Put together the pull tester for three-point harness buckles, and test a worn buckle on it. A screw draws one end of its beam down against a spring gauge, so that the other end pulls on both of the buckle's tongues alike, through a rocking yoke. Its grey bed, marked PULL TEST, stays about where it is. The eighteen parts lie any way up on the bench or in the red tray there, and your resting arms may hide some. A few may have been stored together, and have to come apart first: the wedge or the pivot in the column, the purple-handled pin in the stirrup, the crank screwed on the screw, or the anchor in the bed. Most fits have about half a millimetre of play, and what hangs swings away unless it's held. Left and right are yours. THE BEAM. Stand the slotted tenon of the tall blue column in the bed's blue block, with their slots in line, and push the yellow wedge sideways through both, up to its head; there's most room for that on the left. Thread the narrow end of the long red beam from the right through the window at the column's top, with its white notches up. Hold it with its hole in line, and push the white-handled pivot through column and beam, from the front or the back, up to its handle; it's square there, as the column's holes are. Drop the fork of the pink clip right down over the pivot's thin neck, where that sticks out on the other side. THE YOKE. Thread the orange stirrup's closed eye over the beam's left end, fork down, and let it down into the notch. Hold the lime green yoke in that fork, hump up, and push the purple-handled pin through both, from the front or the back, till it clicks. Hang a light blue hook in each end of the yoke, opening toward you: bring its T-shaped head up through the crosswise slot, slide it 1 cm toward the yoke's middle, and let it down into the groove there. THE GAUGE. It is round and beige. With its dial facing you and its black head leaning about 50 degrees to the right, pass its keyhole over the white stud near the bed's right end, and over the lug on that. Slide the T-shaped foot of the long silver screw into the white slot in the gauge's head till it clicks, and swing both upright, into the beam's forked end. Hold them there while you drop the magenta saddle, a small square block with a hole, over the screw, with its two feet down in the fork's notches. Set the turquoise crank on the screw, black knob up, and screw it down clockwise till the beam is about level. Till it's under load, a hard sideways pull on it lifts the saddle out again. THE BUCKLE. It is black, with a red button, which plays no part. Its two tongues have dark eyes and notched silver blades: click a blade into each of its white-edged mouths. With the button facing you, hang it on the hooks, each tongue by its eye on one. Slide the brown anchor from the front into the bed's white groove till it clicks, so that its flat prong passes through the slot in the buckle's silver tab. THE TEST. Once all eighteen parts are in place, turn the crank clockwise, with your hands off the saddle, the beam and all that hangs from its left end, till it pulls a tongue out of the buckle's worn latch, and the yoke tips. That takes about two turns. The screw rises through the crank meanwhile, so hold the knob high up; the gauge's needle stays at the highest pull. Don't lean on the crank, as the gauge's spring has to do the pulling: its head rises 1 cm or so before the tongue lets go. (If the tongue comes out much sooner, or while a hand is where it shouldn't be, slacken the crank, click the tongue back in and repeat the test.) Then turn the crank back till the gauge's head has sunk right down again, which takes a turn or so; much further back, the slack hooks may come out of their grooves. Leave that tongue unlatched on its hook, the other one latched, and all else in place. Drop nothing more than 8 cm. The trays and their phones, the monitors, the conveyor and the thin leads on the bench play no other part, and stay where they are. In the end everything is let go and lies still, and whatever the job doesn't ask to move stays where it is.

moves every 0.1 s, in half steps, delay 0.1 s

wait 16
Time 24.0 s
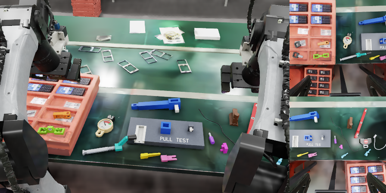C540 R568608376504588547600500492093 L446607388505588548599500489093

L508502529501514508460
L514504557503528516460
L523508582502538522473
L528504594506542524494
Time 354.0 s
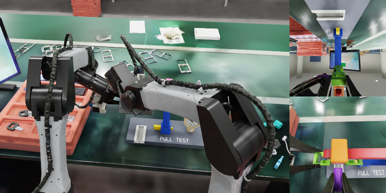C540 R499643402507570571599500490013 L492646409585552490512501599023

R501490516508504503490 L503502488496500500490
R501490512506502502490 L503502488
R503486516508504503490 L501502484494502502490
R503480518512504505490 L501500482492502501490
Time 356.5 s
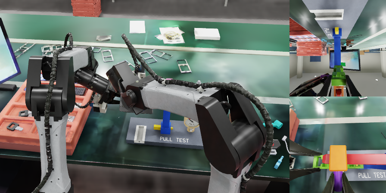C540 R499643403507570571599501489015 L492646409585551490511500599024

R502500496500500500515
R503510486494500496500
R503514480490498493500
R506516476491498491500
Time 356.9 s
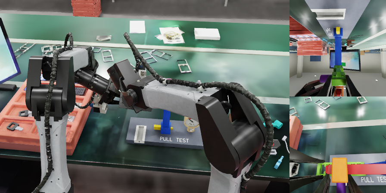C540 R499641406505567574599505489029 L492646408585551490512501599024

R505516478491498491500
R507514480490500493500
R507512482492500493500
R503508488494500496500
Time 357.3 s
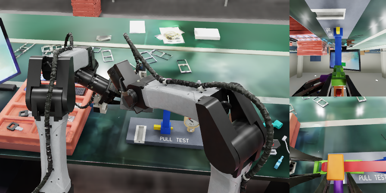C540 R500643404508569572599501488029 L492646408585551490512501599024

R499504492
R496500496
hold
R498498502
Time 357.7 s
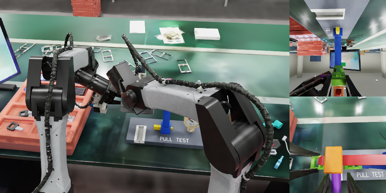C540 R500644403508570571599499489029 L492646409585551490512500599024

R500496504
R498496504
R500496504
R498496502
R498496502
R500496502
R498496502
R498498502
R498498502
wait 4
R497490492
R493482483502498502500
R492468465
R497456452
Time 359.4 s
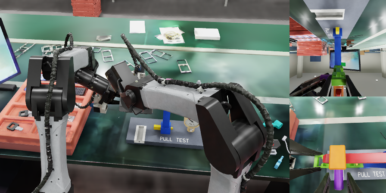C540 R498642402507569572599501489029 L492646409585551490512500599024

R514476435486492497505
R531506426470486492505
R548532415459482489500
R553552405451478489500
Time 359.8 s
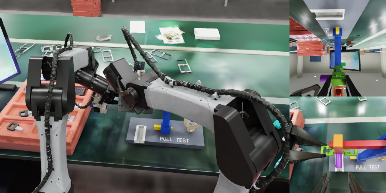C540 R500636392503574568600501495034 L492646409585551490512500599024

R548554415457480489500
R558552418459484491500
R566546418460488493500
R572540419460490495500
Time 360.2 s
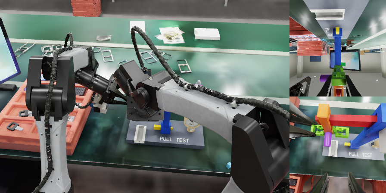C540 R507639384501582558600499499034 L492646409585551490512500599024

R578540419460494497500
R578544421460498497500
R575550423460500497500
R577550429460506499500
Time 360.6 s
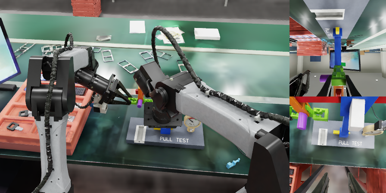C540 R519641376502588548600499497034 L492646409585551490512500599024

R581550433460510501500
R570546443464512502500
R570548445464516504500
R572550449464522506500
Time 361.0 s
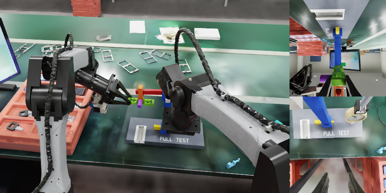C540 R531644371506593537599499487034 L492646409585551490512500599024

R555544456468518506500
R553544458467522508500
R553546461467524510500
R562554468467534512500
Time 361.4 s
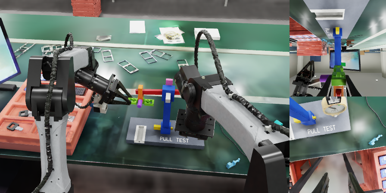C540 R544647369509596527595500468034 L492646409585551490512500599024

R564560470465538514500
R558560474467538516500
R554560478471540518500
R551558485475542520500
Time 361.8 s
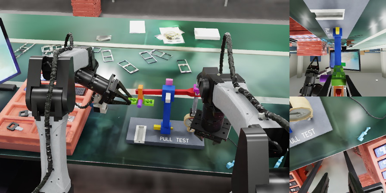C540 R554653369510598516586499450034 L492646409585551490512500599024

R549556491478544523500
R548558499482544523500
R548554507486546523500
R543550511491544521500
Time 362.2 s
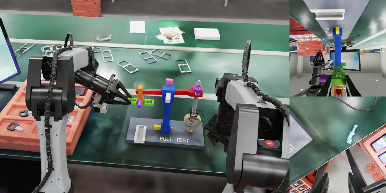C540 R566662370506600504569499428034 L492646409585551490512500599024

R535544512495538520500
R527540510495532520500
R510528503495520518500
R506526496493516516500
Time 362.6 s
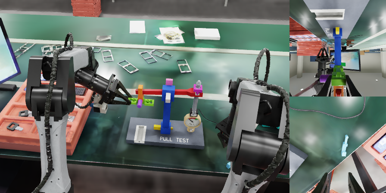C540 R573667373502600503557501418034 L492646409585551490512500599024

R503526490493514516500
R505528484489514515500
R503528484489512515500
R501524484489510513500
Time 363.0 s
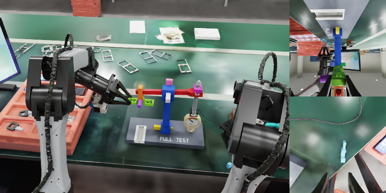C540 R575669373501600502552501415034 L492646409585551490512500599024

R499522484491510513500
R499522484491510513500
R499522484489510513500
R495520484491506513500
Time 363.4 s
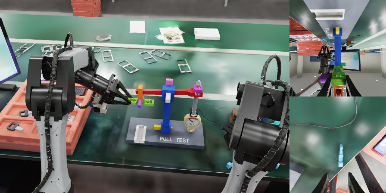C540 R577671373500600500549500413034 L492646409585551490512500599024

R491516485491504513500
R487512483493504514500
R487512483493502512500
R485510483493502512500
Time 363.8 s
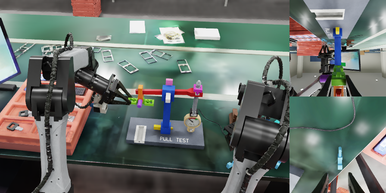C540 R578671373500600500548500413034 L492646409585551490512500599024

R485512483493502512500
R487510483491502511500
R489510483491502509500
R491506485494500506500
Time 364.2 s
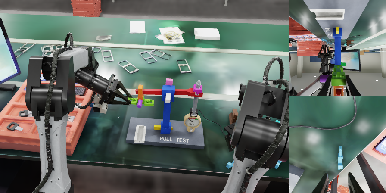C540 R577673372496600498547500412034 L492646409585551490512500599024

R495500492
R496500494
R498500496
hold
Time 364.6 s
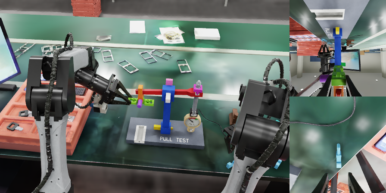C540 R576673371494600497547500412034 L492646409585551490512500599024

hold
R502516506504498496500
R503532514508498495500
R505528516510498495500
R505528512506498494500
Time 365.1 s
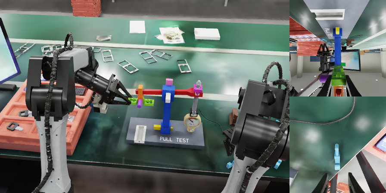C540 R576676370494600497547500412034 L492646409585551490512500599024

R501526508504498496500
R498526502500498498500
R500528506
R503524514504498496500
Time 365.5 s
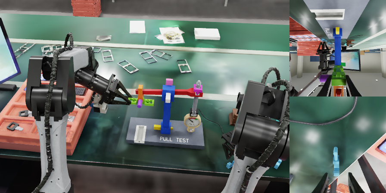C540 R575679369494600497547500412034 L492646409585551490512500599024

R505524518506498496500
R503518516506498496500
R501516512
R499518508500498498500
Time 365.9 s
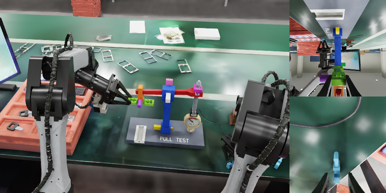C540 R576681370495600498547501412034 L492646409585551490512500599024

R498520504
R498516506
R500512506
R499508508
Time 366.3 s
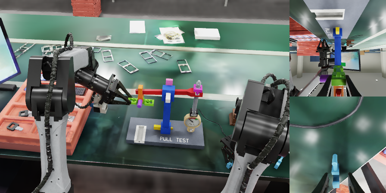C540 R575683369495600497547500412034 L492646409585551490512500599024

R499506508
R499506508
R499506508
R500506506
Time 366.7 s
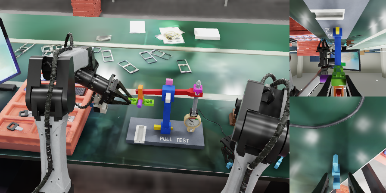C540 R575683370495600498548501412034 L492646409585551490512500599024

R502504504
hold
hold
hold
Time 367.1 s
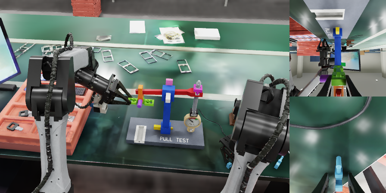C540 R575684371495600498548501412034 L492646409585551490512500599024

hold
R502500500498500500466
R500500500498500500466
R500498500500500500486
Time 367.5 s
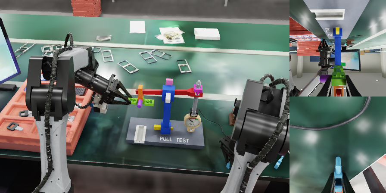C540 R575684370496600498548500412009 L492646409585551490512500599024

R500498500500500500492
R500498500500500500492
R500498500500500500492
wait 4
R500490500
R500482500
R497464492496500502492
R495446486494500504492
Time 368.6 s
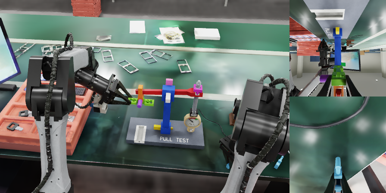C540 R575683370495600496548499413009 L492646409585551490512500599024

R500436496500500502492
R506434506506500498492
R502442506515494485491
R496448502520488473491
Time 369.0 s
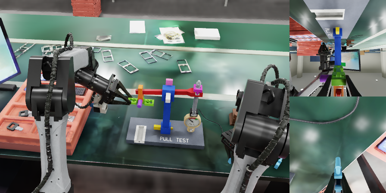C540 R575674371498600498550499413010 L492646409585551490512500599024

R484454499524480466492
R478462502527476464491
R477472508529472464491
R477478514530470466491
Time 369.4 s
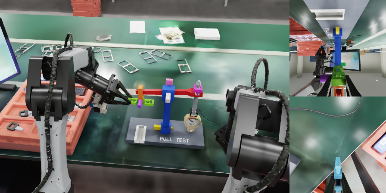C540 R570669369511599508560500420010 L492646409585551490512500599024

R475480520530466468491
R472482526530464468491
R470486532530462468491
R468488534532462470491
